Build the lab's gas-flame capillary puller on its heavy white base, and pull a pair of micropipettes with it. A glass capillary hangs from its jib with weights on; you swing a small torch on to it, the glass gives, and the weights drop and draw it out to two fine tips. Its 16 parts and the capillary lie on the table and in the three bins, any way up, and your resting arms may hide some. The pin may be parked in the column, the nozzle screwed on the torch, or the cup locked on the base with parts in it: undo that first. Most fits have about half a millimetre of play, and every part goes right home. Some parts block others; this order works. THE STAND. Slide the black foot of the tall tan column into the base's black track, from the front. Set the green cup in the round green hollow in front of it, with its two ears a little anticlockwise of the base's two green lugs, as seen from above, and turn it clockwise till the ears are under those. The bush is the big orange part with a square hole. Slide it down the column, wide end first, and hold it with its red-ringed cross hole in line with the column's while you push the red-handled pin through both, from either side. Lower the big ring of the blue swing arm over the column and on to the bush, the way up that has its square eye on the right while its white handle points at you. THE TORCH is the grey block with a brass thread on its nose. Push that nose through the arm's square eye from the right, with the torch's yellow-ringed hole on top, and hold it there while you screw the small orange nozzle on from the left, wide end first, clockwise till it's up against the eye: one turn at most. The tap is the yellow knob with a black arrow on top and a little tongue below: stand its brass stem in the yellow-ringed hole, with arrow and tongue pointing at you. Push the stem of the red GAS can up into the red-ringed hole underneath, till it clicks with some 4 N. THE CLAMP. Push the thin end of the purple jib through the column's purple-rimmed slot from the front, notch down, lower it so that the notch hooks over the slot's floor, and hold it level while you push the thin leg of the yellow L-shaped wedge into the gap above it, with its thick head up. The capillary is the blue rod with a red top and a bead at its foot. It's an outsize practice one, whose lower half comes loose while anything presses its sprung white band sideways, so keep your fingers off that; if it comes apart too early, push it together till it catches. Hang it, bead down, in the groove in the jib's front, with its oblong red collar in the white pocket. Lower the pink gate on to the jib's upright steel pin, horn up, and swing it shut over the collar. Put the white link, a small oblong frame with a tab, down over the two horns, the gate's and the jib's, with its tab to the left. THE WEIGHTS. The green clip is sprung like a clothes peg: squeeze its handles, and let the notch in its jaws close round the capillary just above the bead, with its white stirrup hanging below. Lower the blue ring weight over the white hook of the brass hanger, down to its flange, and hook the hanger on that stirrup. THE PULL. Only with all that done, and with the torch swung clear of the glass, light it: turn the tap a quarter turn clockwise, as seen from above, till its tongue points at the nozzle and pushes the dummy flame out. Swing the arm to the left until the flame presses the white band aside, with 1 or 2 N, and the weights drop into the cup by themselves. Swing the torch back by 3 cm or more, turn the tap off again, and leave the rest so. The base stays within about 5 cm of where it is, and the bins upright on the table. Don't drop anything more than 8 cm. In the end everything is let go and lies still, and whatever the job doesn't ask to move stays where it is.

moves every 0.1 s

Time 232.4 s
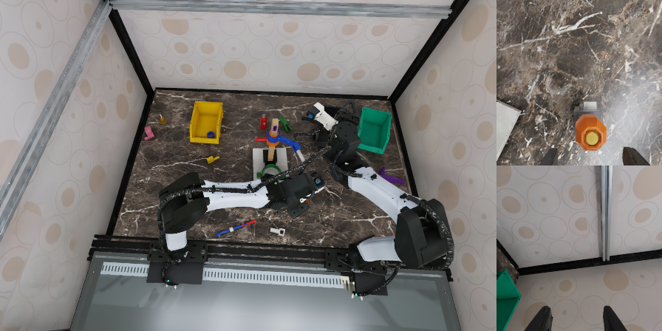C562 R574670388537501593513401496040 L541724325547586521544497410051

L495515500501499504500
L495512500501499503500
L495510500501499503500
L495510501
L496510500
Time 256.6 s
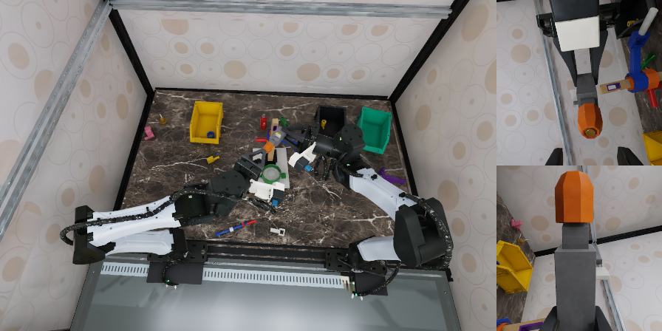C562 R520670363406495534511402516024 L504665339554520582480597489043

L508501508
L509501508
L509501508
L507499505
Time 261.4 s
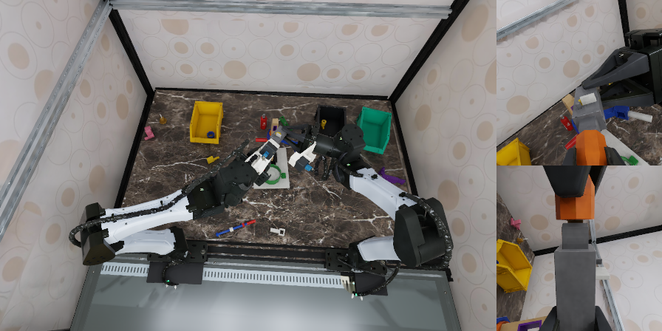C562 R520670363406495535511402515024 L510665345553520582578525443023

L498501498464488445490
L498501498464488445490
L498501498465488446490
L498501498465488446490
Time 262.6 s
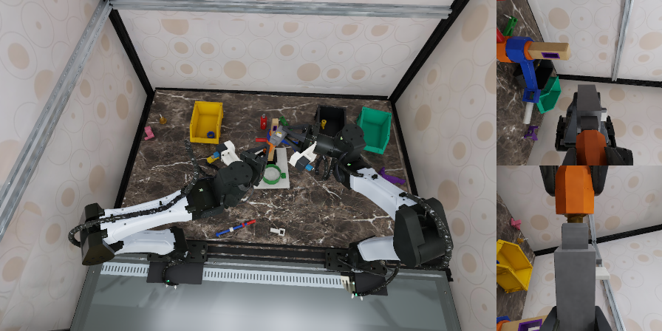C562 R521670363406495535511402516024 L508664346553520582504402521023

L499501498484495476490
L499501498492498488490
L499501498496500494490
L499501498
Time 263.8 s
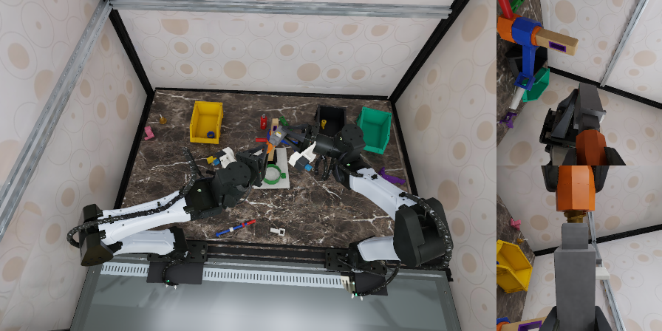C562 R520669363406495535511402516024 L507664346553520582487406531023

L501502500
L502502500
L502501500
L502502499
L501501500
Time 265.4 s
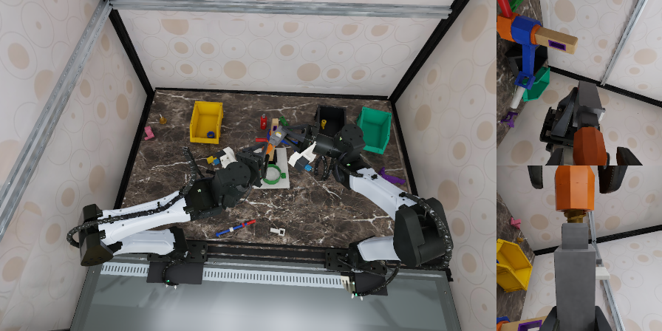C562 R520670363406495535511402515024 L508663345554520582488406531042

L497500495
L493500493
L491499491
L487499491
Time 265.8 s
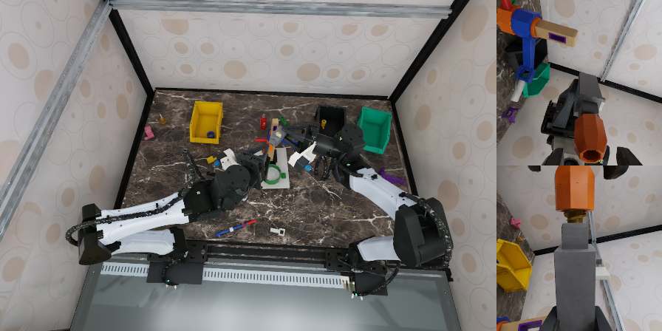C562 R520670363406495535511402515024 L508662343556519581488406531042

L488501494499497501500
L490504498499497502500
L492506501510501521500
L492505501523505539500
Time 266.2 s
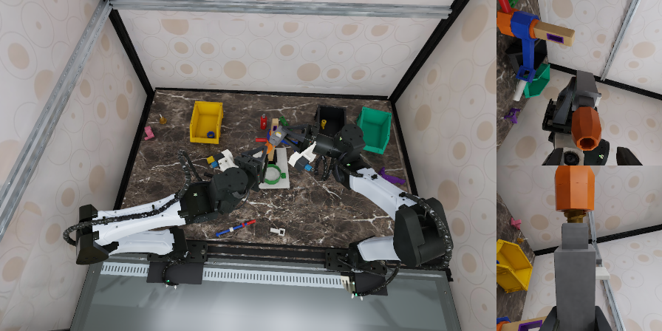C562 R520670363406495535511402516024 L507662341556519581495404526042

L493505501533509554500
L493503501539511562500
L493503501541512566500
L493503501543512568500
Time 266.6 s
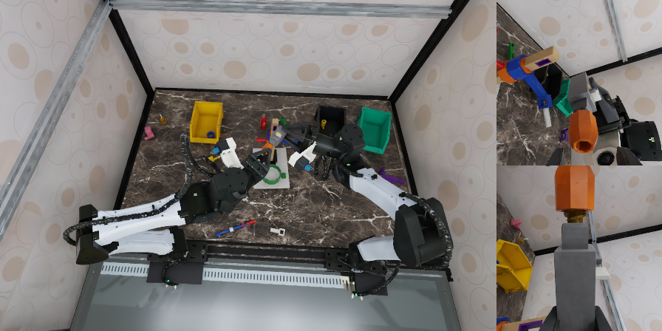C562 R520670363406495535511402516024 L508662341555519581547413489042

L493503501543513569500
L494503501544513570500
L494503501544513570500
L494502501544513570500
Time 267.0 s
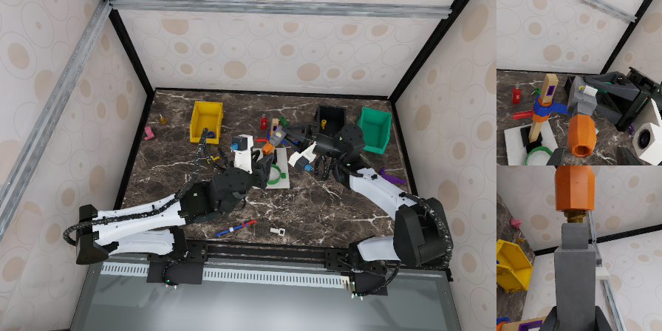C562 R520670363406495535511402516024 L508663340555519581582469452042

L494502501544513570500
L494502501544513570500
L494502501544513570500
L494502501544513569500
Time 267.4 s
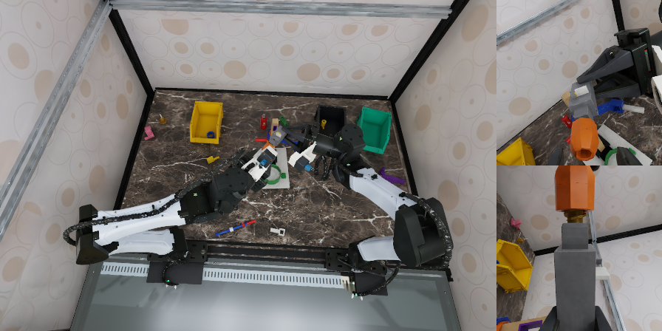C562 R520670363406495535511402516024 L508664340555520581569545443042

L494501501544513569500
L494501501544513569500
L496502504532509550500
L498503507519505531500
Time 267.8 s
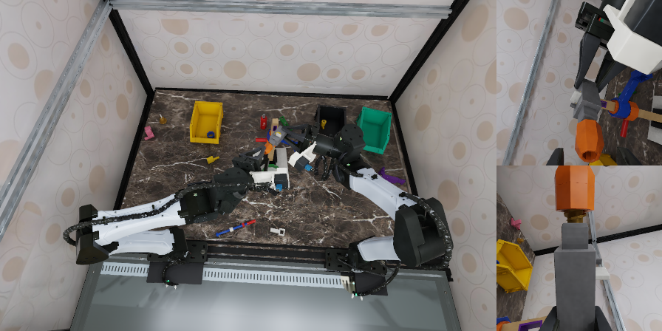C562 R520670363406495535511402516024 L507665340555519581521591464042

L499503507509502516500
L501503508504500508500
L503501509502500503500
L502499508
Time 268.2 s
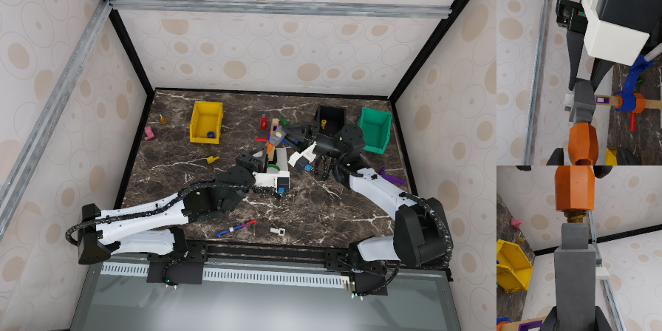C562 R520670363406495535511402516024 L508667342553521582509595469042

L502497507
L502495506500500497500
L502495505500500497500
L501495504500500497500
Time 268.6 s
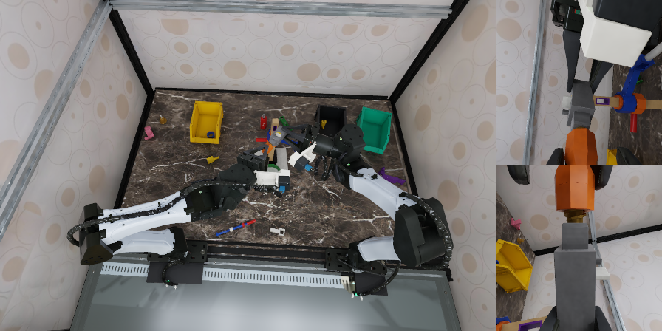C562 R520670363406495535511402516024 L509668343553522582508595469042

L500494503500500497500
L500493503500499496500
L499494503500499496500
L499494503500499496500
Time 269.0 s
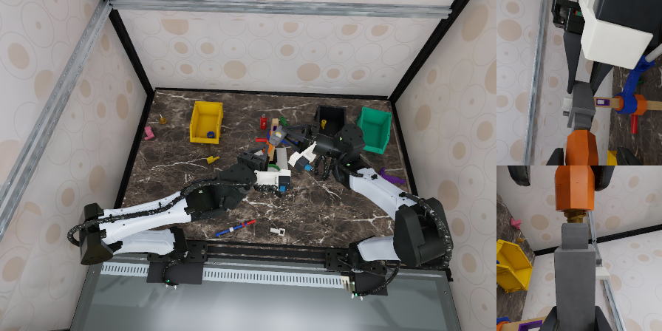C562 R520670363406495535511402516024 L509668344554521582509595469042

L499495503500499497500
L500496502
L500497500
L500497500
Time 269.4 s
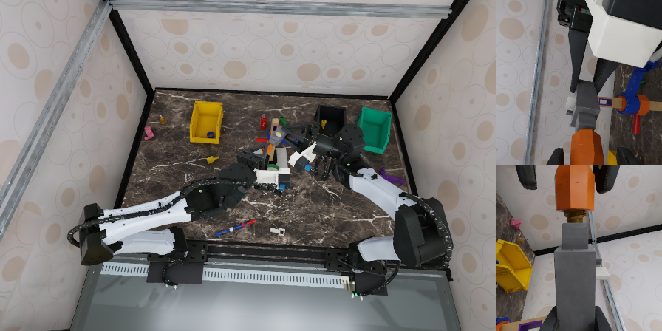C562 R520670363406495535511402516024 L509667344554520582510595470042

L500498500
L500498500
L500497500
L500498500
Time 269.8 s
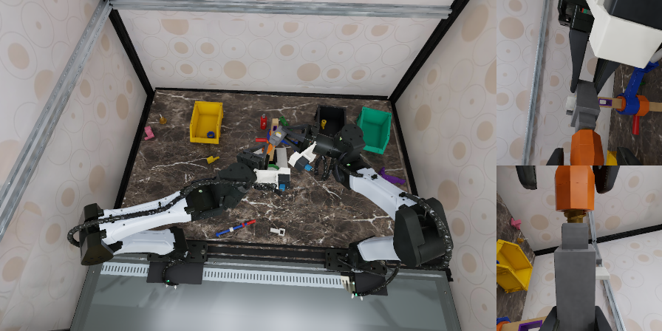C562 R520670363406495535511402516024 L509667344554520582511595469042

L500497500
L500498500
L500498500
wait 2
L500499500500500500495
L500499500500500500495
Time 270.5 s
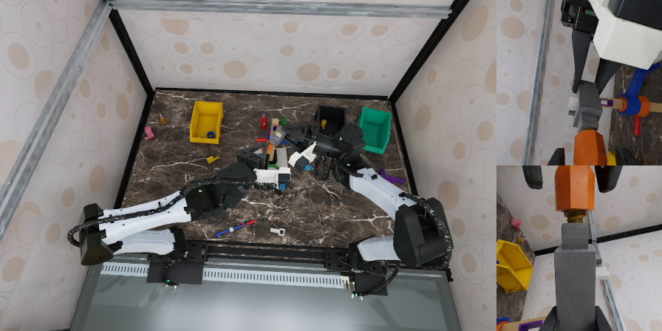C562 R520670363406495535511402516024 L509666344554520582512595469039

L500500500500500500492
L500501500500500500492
L500501500500500500492
L500501500500500500492
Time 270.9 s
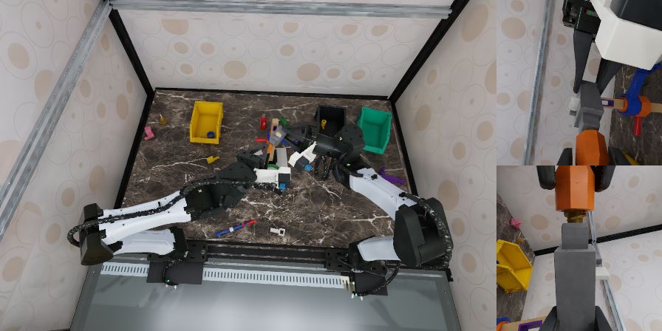C562 R520670363406495535511402516024 L509666344554520582512595469028

L500501500500500500492
L500501500500500500492
L500501500500500500492
L500501500500500500495
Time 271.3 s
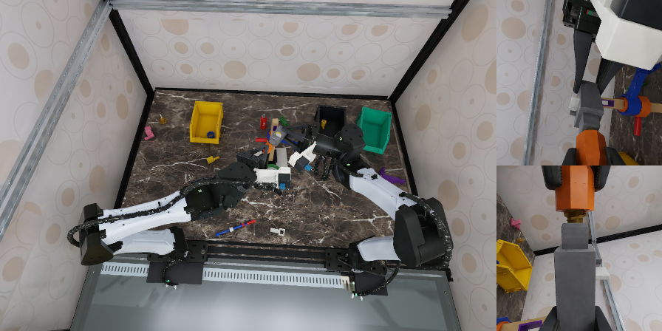C562 R520670363406495535511402516024 L509666344554520582512595469023

L500501500500500500495
L500501500500500500506
hold
hold
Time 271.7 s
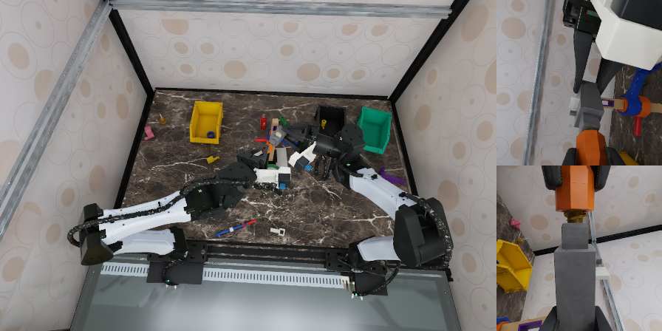C562 R520670363406495535511402516024 L509666344554520582512594470023

hold
L500501500489497485500
L500501500479493469500
L499501499471490456500
L499502499467489449500
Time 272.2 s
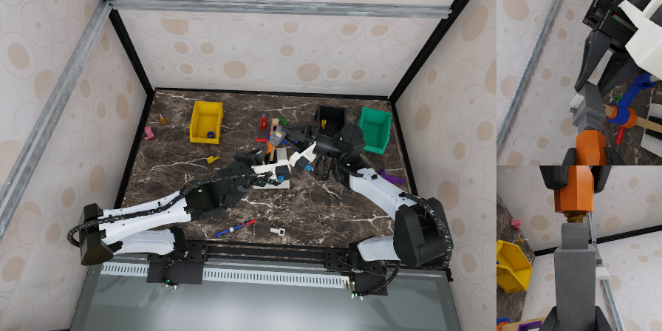C562 R520670363406495535511402516024 L509666344554520582539580455023

L499502499465488446500
L499502499463487444500
L499502498463487444500
L499502498463487444500
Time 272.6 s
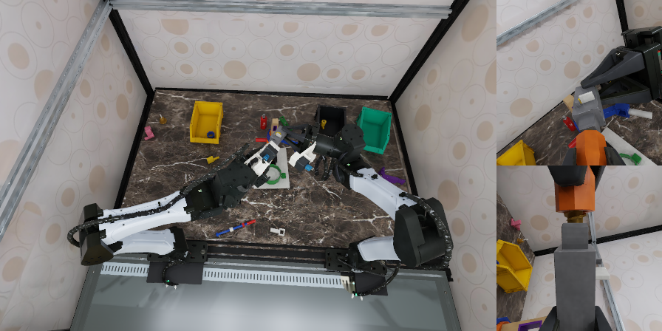C562 R520670363406495535511402516024 L510665344554519582577529443023

L498503498463488444500
L498503498463488444500
L498503497463488444500
L499503497463488444500
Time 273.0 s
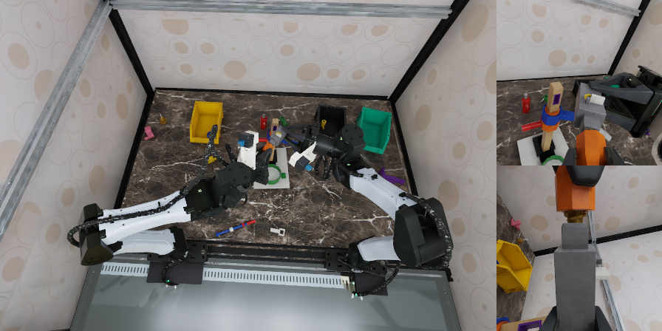C562 R520670363406495535511402515024 L509664344553519582582464455023

L499503497463488444500
L499503497463488444500
L498502496473492460500
L498502495483495476500
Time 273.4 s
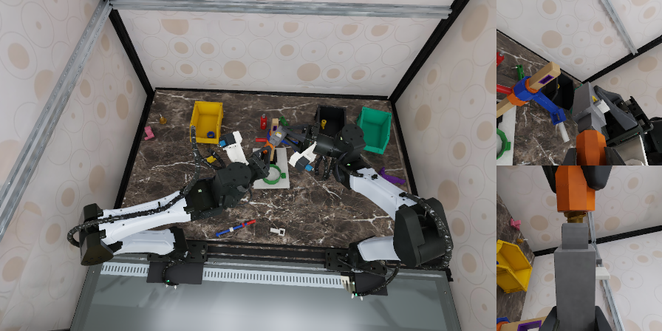C562 R520669363406495535511402515024 L509663345553520583556419483023

L497502494492498489500
L496501494496500496500
L496501493
L495501492
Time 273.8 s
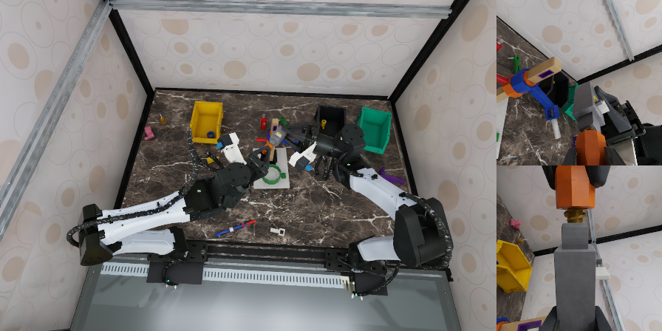C562 R520669363406495535511402515024 L508663345553520582550414489023

L496501493
L497501494
L497502495
L498502495
L498502495
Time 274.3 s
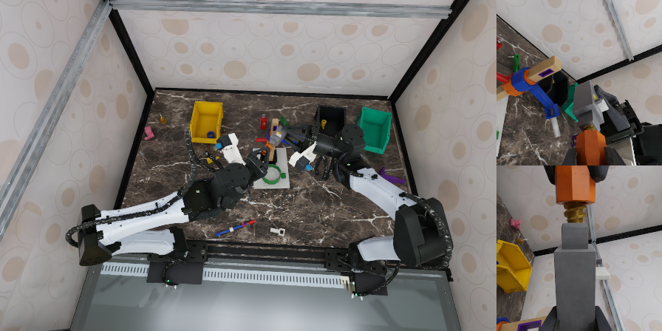C562 R520669363406495535511402515024 L508663344553520582549414489023

L498502495
L498502496
L499504498
L500505499
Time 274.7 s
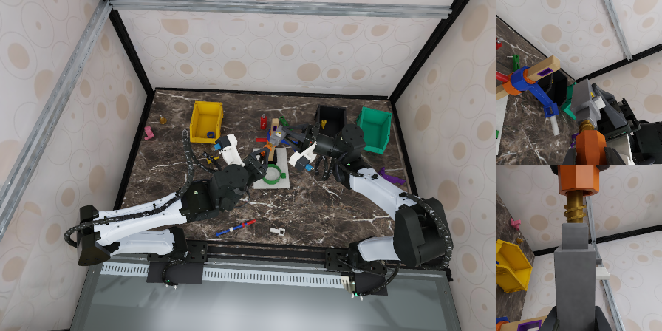C562 R520669363406495535511402516024 L507662343554520582549414488023

L500505500
L500504500
L500504500
L500504500
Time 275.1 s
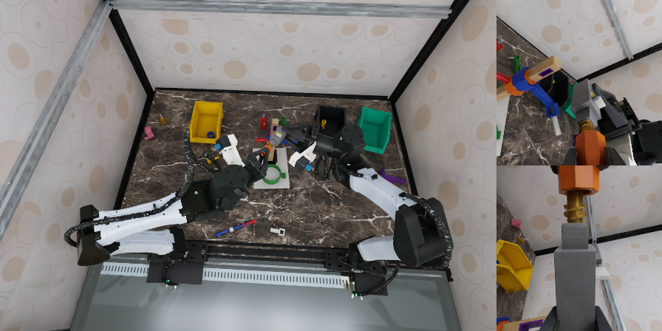C562 R520670363406495535511402516024 L507662343553520582550414488023

L500503500
L500503500
L500502500
L500502500
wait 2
L498501498
L496501496500499501500
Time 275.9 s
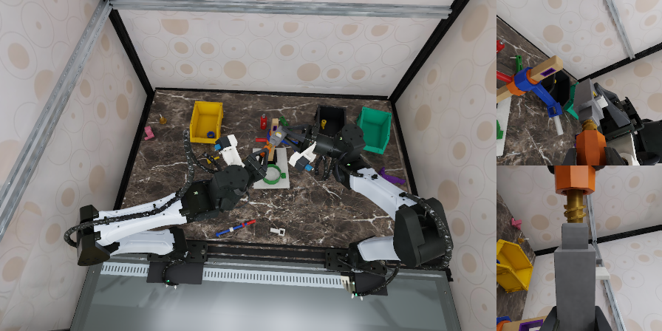C562 R520670363406496535511402516024 L507663343553520582551415488023

L496500496
L496499494
L495499494
L495499496
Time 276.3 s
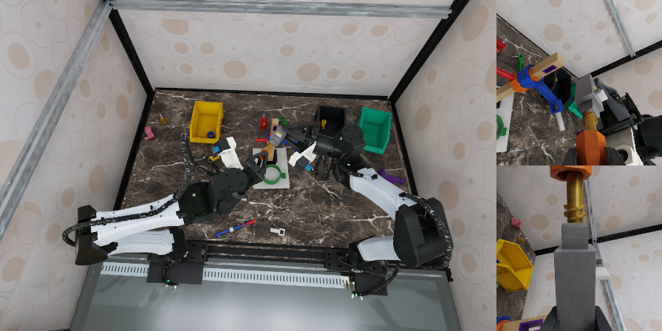C562 R520670363407496535511402516024 L506663340554521582552416487023

L495497496
L494494497500498498500
L494492498500497497500
R500499498 L494491500501497496500
